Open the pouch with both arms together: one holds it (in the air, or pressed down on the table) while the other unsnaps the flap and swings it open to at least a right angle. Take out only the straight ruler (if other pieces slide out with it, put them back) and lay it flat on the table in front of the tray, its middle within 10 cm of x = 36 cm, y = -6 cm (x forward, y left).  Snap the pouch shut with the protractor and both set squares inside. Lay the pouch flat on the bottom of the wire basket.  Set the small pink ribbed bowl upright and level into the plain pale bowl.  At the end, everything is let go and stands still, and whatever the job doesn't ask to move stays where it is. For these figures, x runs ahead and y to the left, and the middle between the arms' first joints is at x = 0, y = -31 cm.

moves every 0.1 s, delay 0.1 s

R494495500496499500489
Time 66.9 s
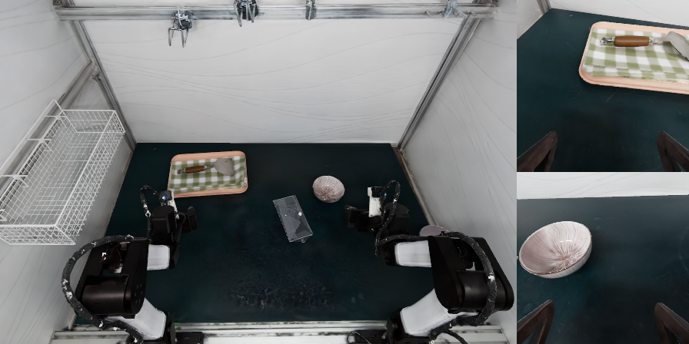C550 R587704380486546588599510511095 L432706378489549586599495516094

R487491500492498500489
R471480502483496500471
R457470504475494499476
R446479500466494496470
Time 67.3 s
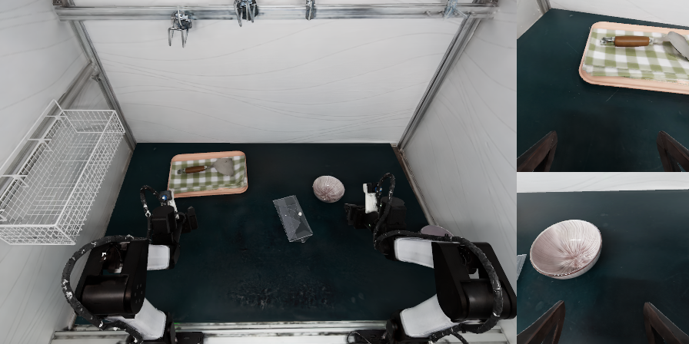C550 R581700382482552583598510515068 L432706378489549586599495516094

R444498489457495493482
R446523479449495489477
R449537473445496485486
R454541470447497483485
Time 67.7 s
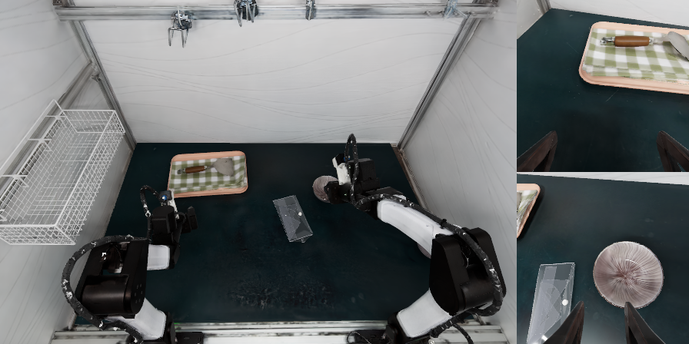C550 R558690389476574562596512523035 L432706378489549586599495516094

R457538469451496481491
R465538469457497480494
R472539470462497479500
R485533470470498481500
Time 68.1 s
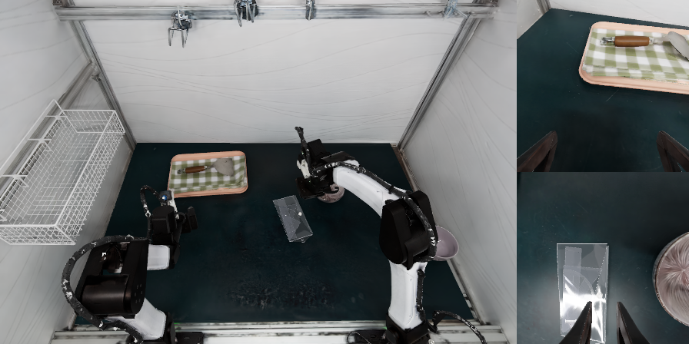C550 R538701389484595525596509527023 L432706378489549586599495516094

R494524472476498484500
R505511476483500489500
R509503481489501492500
R511500484492502494500
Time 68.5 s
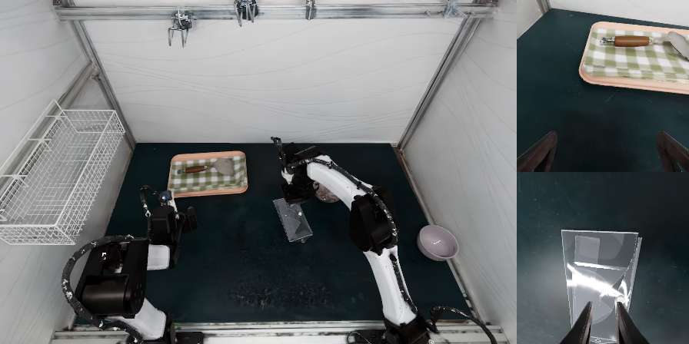C550 R532708385494600507596504529023 L432706378489549586599495516094

R509500488494501495500
R507500491495501496500
R506500493496501497500
R505501494497501497500
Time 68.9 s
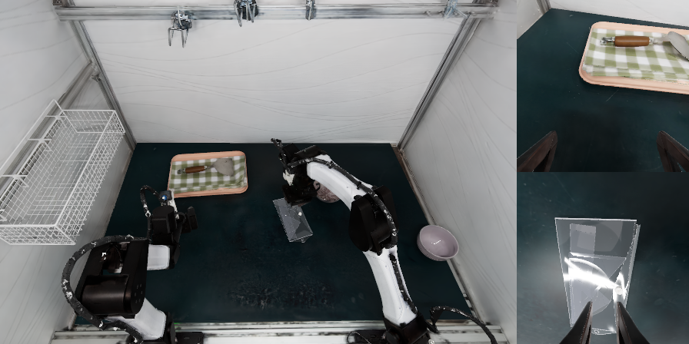C550 R533708383497600503596502529023 L432706378489549586599495516094

R504503495497501498500
R503503497
R501502499
hold
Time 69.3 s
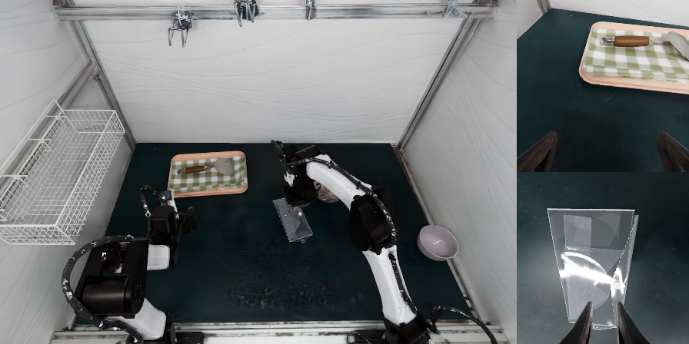C550 R534708382499600500596501528023 L432706378489549586599495516094

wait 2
R501501501
R502504501501500500500
R506511499
R510518498
R510519499
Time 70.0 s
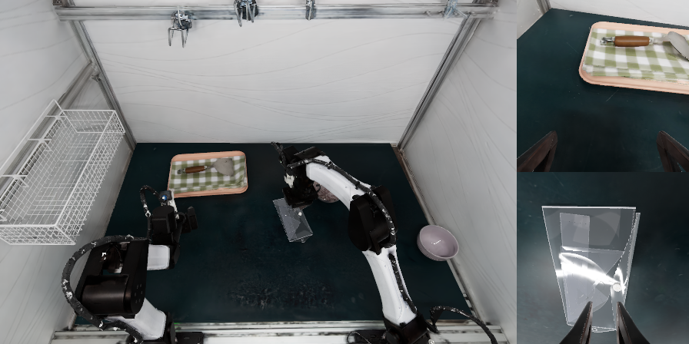C550 R535711381500600499596501528023 L432706378489549586599495516094

R507512504504500502500
R501505508506499503500
R499503507506499503500
R500504507505499502500
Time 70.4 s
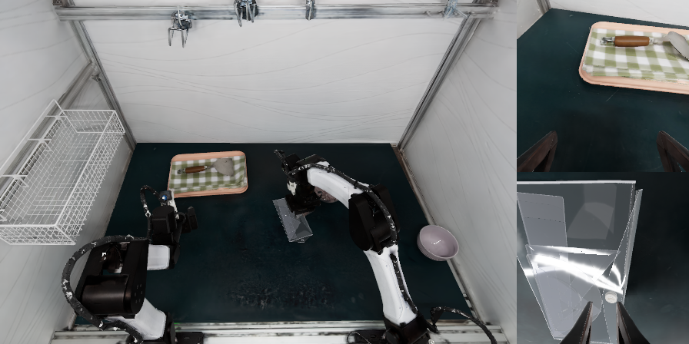C550 R537717379501600497596500526022 L432706378489549586599495516094

R500505506504499502500
R500505506504499502500
R500505506504499502500
R500504506504499501500
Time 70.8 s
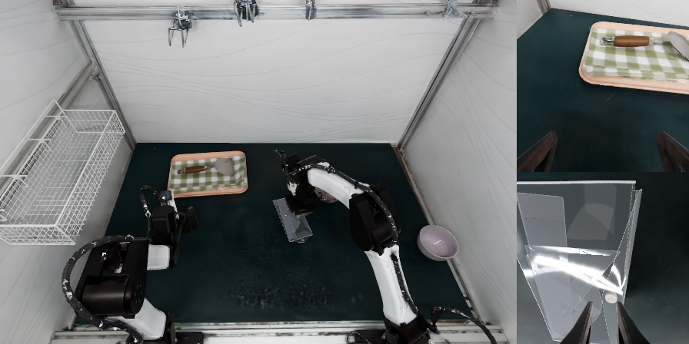C550 R537717379500600498596500526022 L432706378489549586599495516094

R500504506503499501500
R500504506503499501477
R500504506503499501477
R497505505503498503490
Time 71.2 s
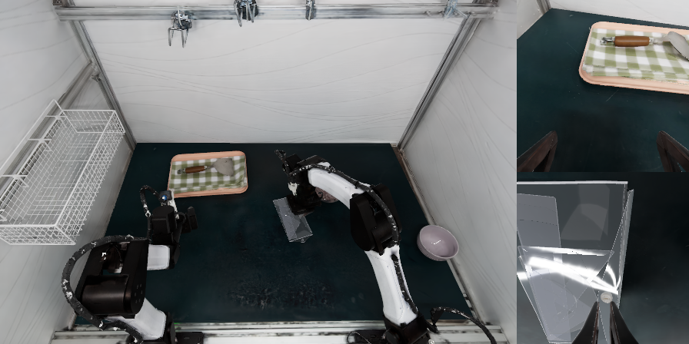C550 R538717379502600498597499526011 L432706378489549586599495516094

R497505505503498503490
R497505505503498503490
R497505505503498503490
R497505505503499503490
R497505505503499502490
R498505505503499502490
R497505505503498502490
R497505505503498503490
R497505505503499503490
R497505505503499503490
R497500505503499503490 L506491509502504502500
R497495505503499503490 L511483518505508504500
R498480503503501503490 L523460538511517508488
R500464501503503503490 L533440557517525511488
R502442498504508503490 L545429566523532516485
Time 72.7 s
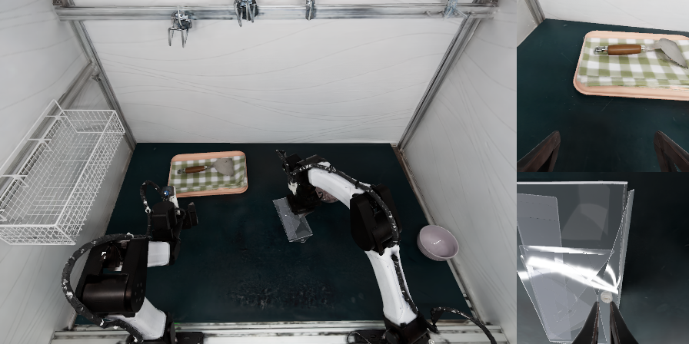C550 R538717379502600498597499526010 L434701384494545589600498508086

R505424494504514503490 L552429565525535520490
R506416494506523505490 L559435560529537524486
R507417496508531506490 L562434558533538526491
R506431502510540508490 L562434550538537528485
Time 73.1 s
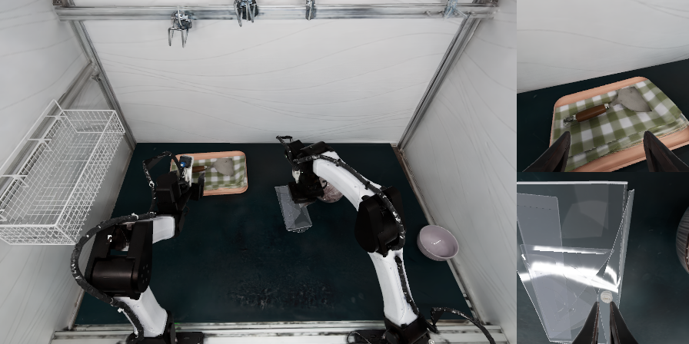C550 R538699381499600503599501512010 L448682405518524595596516477067

R503444509512546509490 L562434542541536529489
R501452515514550510490 L561438529545533530482
R500452521517552511490 L560444519547531530488
R498449525520552513490 L559449511549529530482
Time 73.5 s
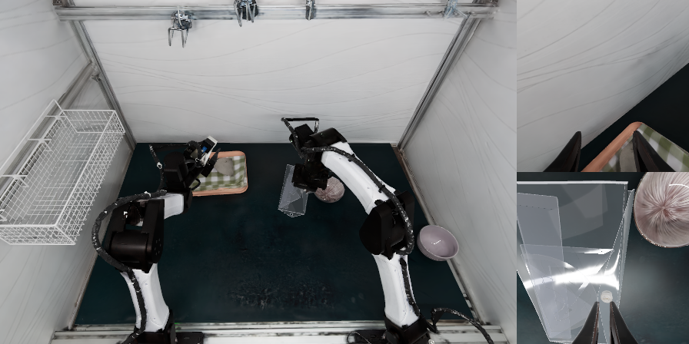C550 R538685384496599515595508470010 L465666421547499588576551460046

R497447528522552515490 L557452508549528530488
R495445532526549519490 L554459501551526529489
R491444536529546522490 L551467495552524527494
R488442541534543525490 L547482486552522526500
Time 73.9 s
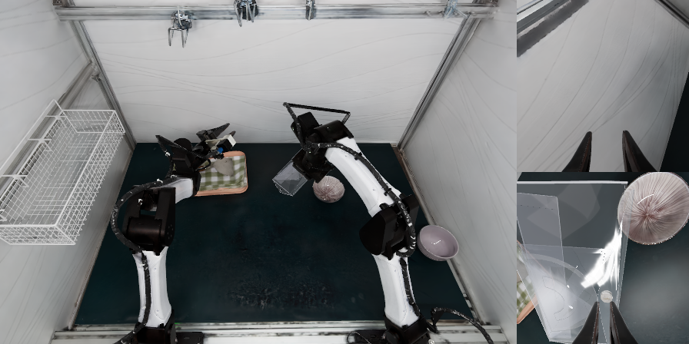C550 R538675392497594533568526432010 L481653426572479566547584475027

R487438545537542527490 L544492482552520525500
R488436546538539527490 L541496479552518524500
R488435546539538527490 L539496478553518523500
R492443537533531522490 L532497480544515518500
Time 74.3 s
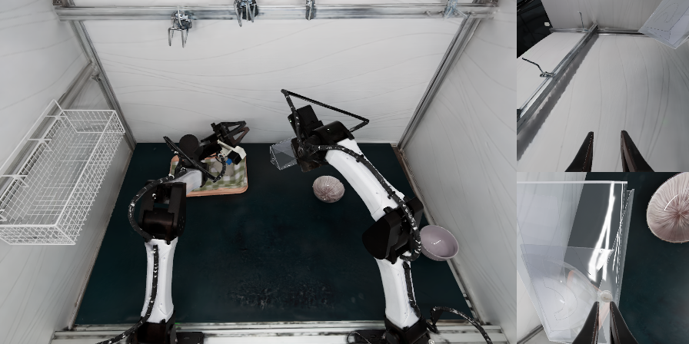C550 R534665404498581559531557424010 L493650423589472536524596515025

R495450529528524518490 L526501484535512515500
R498460519520516512490 L516505489520507509500
R499468513515510508490 L509506495510504505500
R499473508511505505490 L505506499504502503500
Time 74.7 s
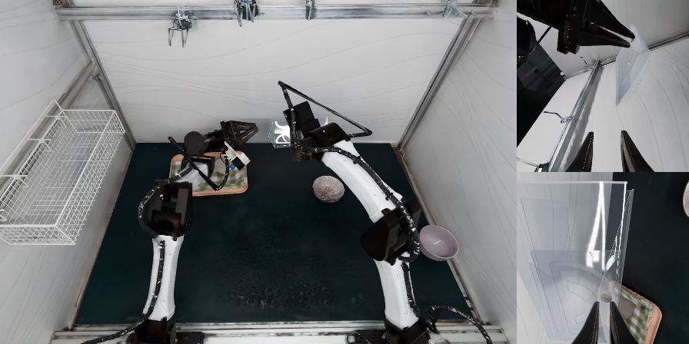C550 R533656411503568574506573432010 L500648418596475516515588545025

R498479506509503504490 L504506501
R497482504508502503490 L504505502
R497482504508501503490 L503505503
R497484503506501502490 L503504503
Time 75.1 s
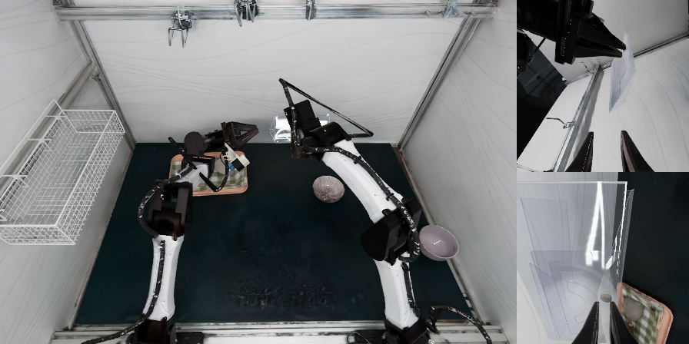C550 R533654412504565576502576435010 L500649417596477514514587548025

R499488501504500501490 L503503503
R501490499 L502501502
R501491499
R501492498
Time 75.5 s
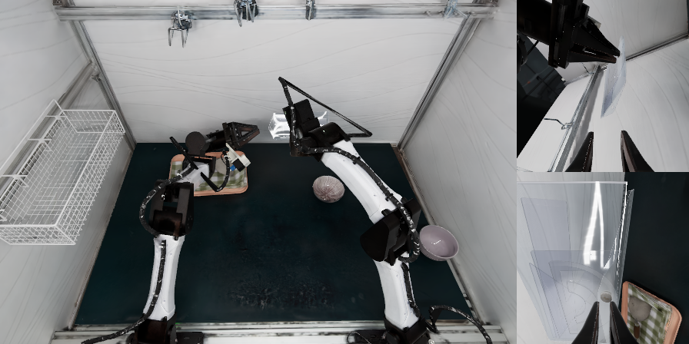C550 R532653413504562578500578438010 L501650418596477513514587547025

R501494498
R501495498
R501497499
hold
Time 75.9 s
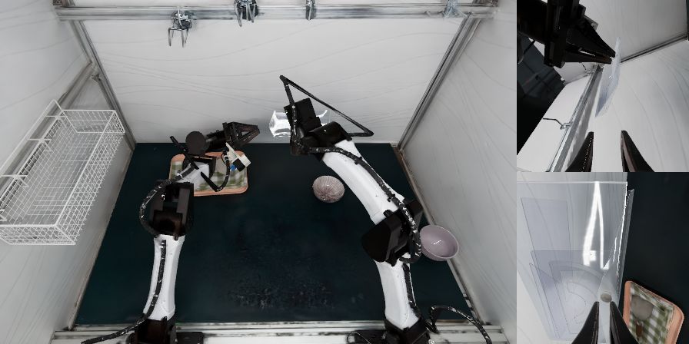C550 R532651413503561579500579439010 L501650418596477514514587547025

R500502500
R500502500
R500502500
R500502500
R500502500
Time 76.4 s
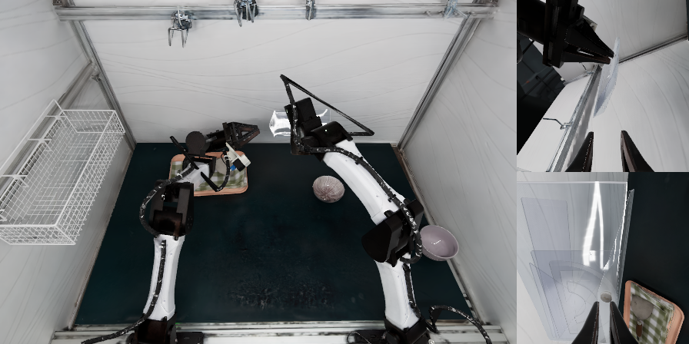C550 R532650413503561579500579439010 L501650418596477514514587547025

R500502500
R500502500
R500502500
R500502500
R500502500
R500502500 L507497501512496501500
R500502500 L514494502524493503500
R499502500 L520492503534491504500
R499502500 L524490503539490505500
L524492505529492504500
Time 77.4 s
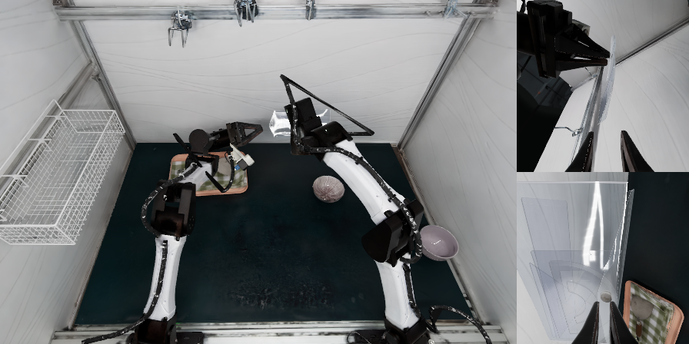C550 R532650413503561579500579439010 L505648418596477513510575565025

L523497507517493502500
L515502508507495501500
L508506507503497501500
L502507506
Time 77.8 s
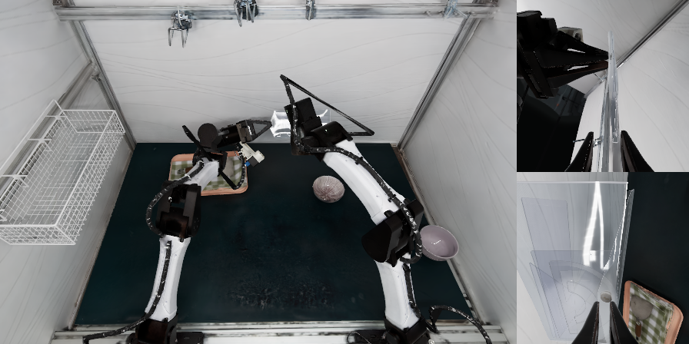C550 R533650413503561579501579439010 L512645418596476512505561579025

L500505505
L499504504
L499503503
R500502500 L499502502500499500474
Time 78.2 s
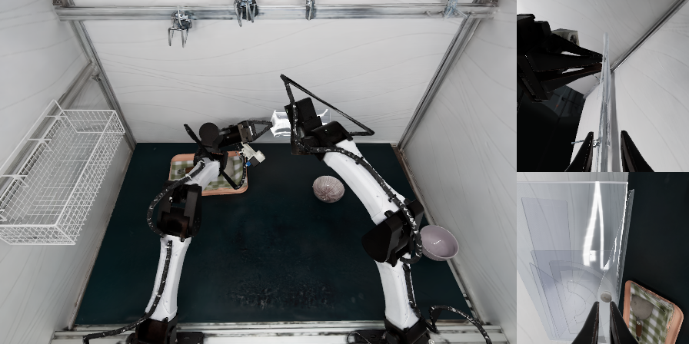C550 R533650413503561579500579439010 L512646419596477513504561579025

R500502500 L499502502500499500474
R499502500 L500501501500499500492
R500502500
R500502500
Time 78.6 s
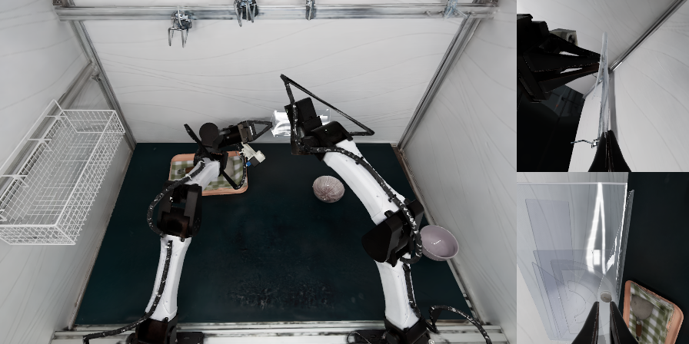C550 R532650413503561579500579439010 L512646419596477514504561579001

R500502500
R499502500
R499502500
hold
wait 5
